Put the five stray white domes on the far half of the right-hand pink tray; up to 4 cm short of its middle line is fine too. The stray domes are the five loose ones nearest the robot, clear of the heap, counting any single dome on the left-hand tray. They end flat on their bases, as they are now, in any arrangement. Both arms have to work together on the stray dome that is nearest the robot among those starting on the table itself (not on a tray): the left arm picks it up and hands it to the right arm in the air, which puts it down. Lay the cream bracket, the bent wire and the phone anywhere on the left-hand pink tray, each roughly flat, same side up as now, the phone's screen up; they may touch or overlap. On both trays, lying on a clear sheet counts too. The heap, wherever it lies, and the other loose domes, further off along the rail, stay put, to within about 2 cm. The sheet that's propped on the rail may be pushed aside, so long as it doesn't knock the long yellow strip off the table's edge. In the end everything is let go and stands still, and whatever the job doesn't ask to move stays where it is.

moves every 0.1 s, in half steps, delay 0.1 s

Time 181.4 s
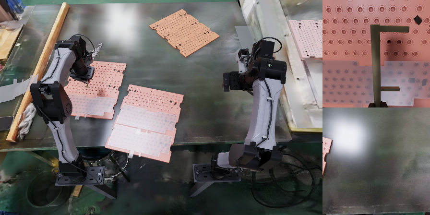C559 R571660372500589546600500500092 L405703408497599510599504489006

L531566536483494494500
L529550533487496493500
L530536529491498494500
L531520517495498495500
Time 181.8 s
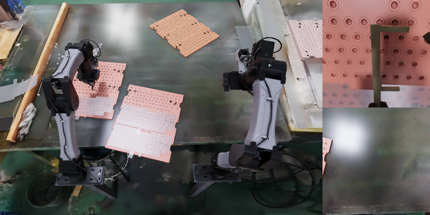C559 R571660372500589546600500500092 L406716415497600501600503491006

L530514513497498495500
L529512509497498493500
L528512513499498494500
L527514514499498494500
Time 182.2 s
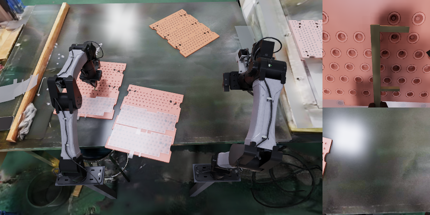C559 R571660372500589546600500500092 L407722417497600499599503490006

L527516516501498494500
L529514519503498495500
L529510519503498495500
L530506521505498495500
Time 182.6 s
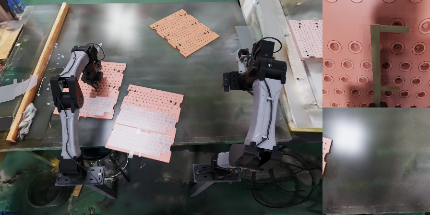C559 R571660372500589546600500500092 L407726418497600496599503490006

L528498521507498495500
L527498516507498495500
L527498518508498494500
L526502520505498495500
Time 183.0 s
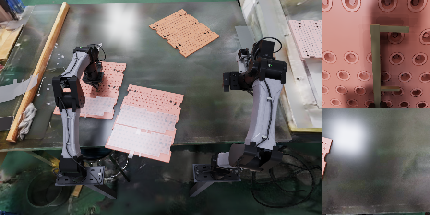C559 R571660372500589546600500500092 L407728420497600496599503490006

L526506520505498495500
L525502516505498495500
L526494510503498495500
L524492510503498495500
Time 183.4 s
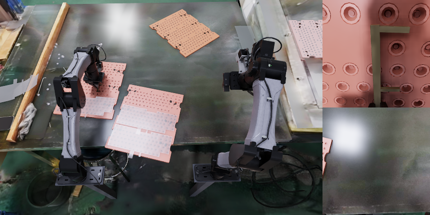C559 R571660372500589546600500500092 L407730421497600497599503490006

L525492508503498495500
L526492504503498495500
L526492504503498495500
L526492504503498495500
L526492504503498495500
L526492504503498495500
L526492504503498495500
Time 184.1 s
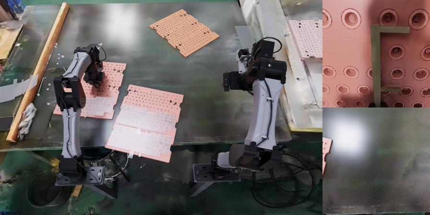C559 R571660372500589546600500500092 L408730422497600498599503490006

L522492503503498495500
L516492502
L506492501
L500492500
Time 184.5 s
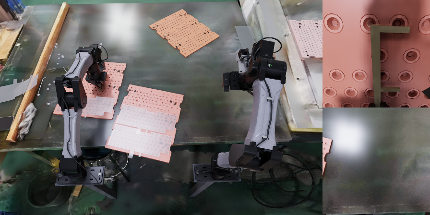C559 R571660372500589546600500500092 L411730422499600499600501490006

L500492500
L500492500
L498492500
L498492500
L498492500
L498492500
L498492500
L498492500
L498492500
L498492500
L500492500
L500492500500500500525
L500492500500500500525
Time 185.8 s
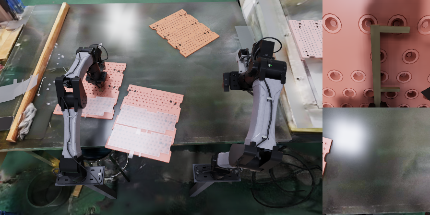C559 R571660372500589546600500500092 L411730422499600498600500491011

L498492500500500500514
L498490500
L498492500
L498490500
L500492500
L500492500
L499458504508500500500
L498424508516500500500
L491388510525498500500
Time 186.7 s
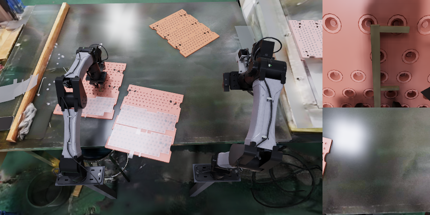C559 R571660372500589546600500500092 L411730422499600499600500491030

L485356513533496499500
L457354507535488500500
L431372497531480499500
L405418484518468500500
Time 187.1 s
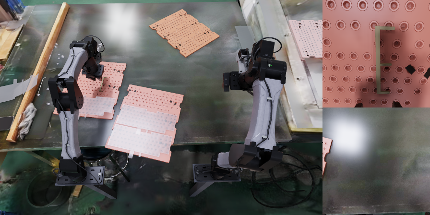C559 R571660372500589546600500500092 L410714423500599511600501492030

L394452480512458501500
L418474483508464500500
L426476483508464502500
L424468485510464502500
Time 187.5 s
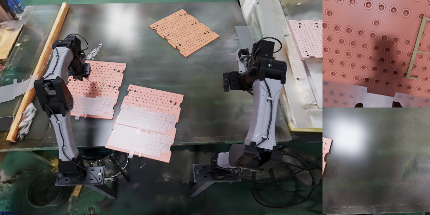C559 R571660372500589546600500500092 L396710419499599512599500511030

L424462485512466503500
L410460479511462505500
L406460479511460505500
L416464481509462506500
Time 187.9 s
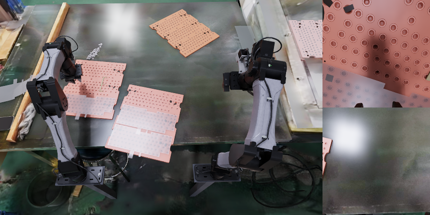C559 R571660372500589546600500500092 L385709415498599512596499528030

L413466478509462506500
L410468473507460506500
L414466474506464508500
L408466471506462508500
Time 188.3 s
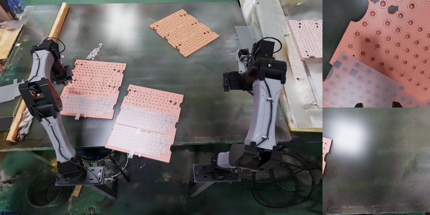C559 R571660372500589546600500500092 L373709412496599511589498546030

L407464468506460508500
L415464470506464510500
L410464465506462510500
L408462461504460509500
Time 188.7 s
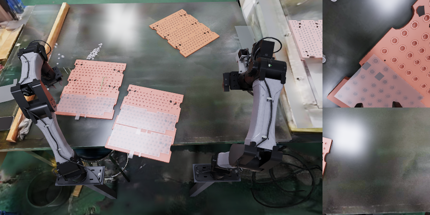C559 R571660372500589546600500500092 L361709408495599511579497561030

L416462462504462511500
L414462456502460511500
L415462452502460511500
L422462454502464511500
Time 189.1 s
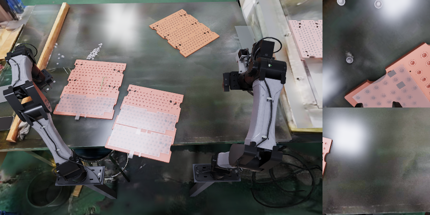C559 R571660372500589546600500500092 L350709402493599510566497575030

L418464446500462510500
L415464442498460510500
L422464445498462510500
L419468442498460510500
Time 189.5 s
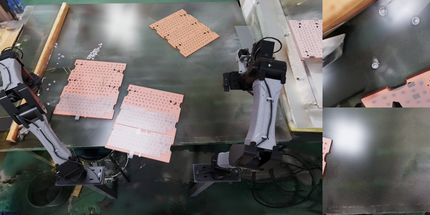C559 R571660372500589546600500500092 L339707396491599509551497586030

L420476439494460507500
L427480444494464507500
L421486441493462505500
L420502437489460502500
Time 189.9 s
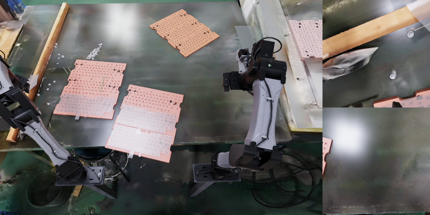C559 R571660372500589546600500500092 L328703389488599510534495594030

L427510440488462499500
L427512434486460499500
L428510430486458499500
L440508439487464501500
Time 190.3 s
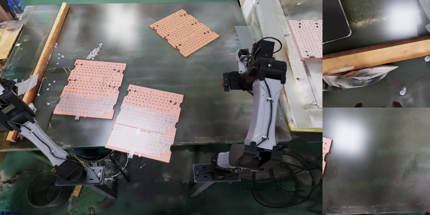C559 R571660372500589546600500500092 L317703383487599507515495599030

L445520436486468499500
L449528435486472499500
L460526452487480501500
L466534453487484501500
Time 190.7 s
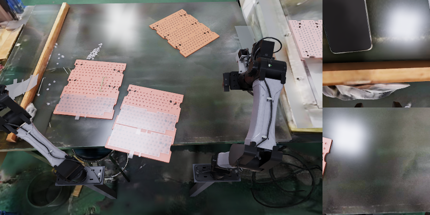C559 R571660372500589546600500500092 L309704376488599504500496600030

L471538458489488502500
L472546461489490502500
L470530469492492506500
L467516474496492509500
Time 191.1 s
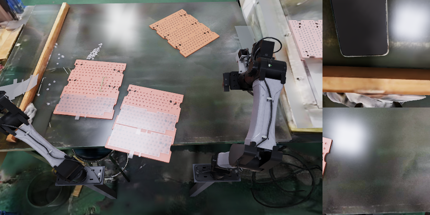C559 R571660372500589546600500500092 L308711371492600500495500600030

L468508476497494512500
L468506476495494511500
L471502475495494511500
L468494476497494512500
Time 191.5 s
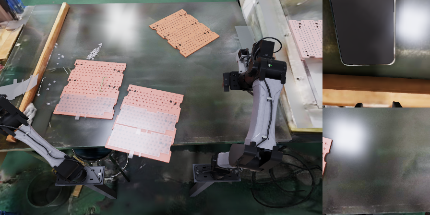C559 R571660372500589546600500500092 L307716370492600499493500600030

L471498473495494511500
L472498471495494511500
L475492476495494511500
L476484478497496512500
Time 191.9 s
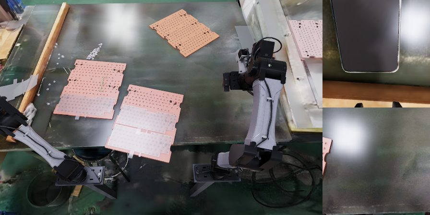C559 R571660372500589546600500500092 L306719369492600499492500600030

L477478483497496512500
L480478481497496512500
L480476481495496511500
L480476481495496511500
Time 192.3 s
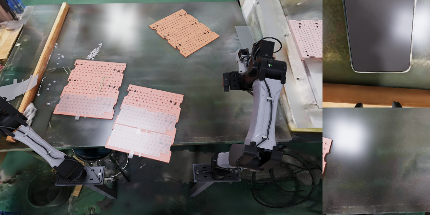C559 R571660372500589546600500500092 L305719369492600500492500600030

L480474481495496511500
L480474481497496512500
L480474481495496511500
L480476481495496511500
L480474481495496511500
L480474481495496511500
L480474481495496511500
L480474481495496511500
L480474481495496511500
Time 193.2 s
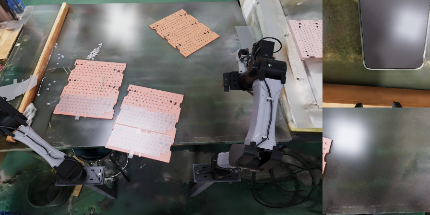C559 R571660372500589546600500500092 L305719369492600499491500600030

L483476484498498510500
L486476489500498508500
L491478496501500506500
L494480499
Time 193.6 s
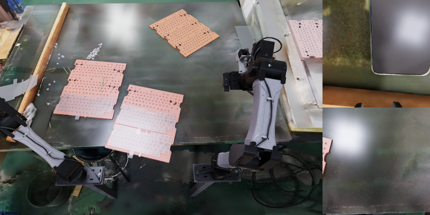C559 R571660372500589546600500500092 L303719366489599497490502599030

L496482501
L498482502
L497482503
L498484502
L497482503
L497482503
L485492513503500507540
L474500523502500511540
